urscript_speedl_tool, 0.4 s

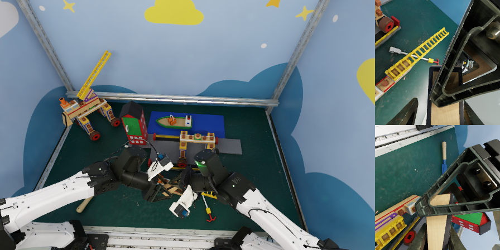R -25 678 276, -78 60 17, -54 -78 31, 23. L -46 698 263, 81 58 -8, 30 -53 -80, 54. Camera 901, 3 78 62, 100 -3 0

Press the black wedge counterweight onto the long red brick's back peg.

speedl(in_tool([0.000, 0.000, 0.000, 0.00, 0.00, 0.00]), a=5) # right
rq_move(255) # right
speedl(in_tool([0.001, -0.002, 0.000, 0.00, 0.00, 0.00]), a=5) # left
rq_move(106) # left
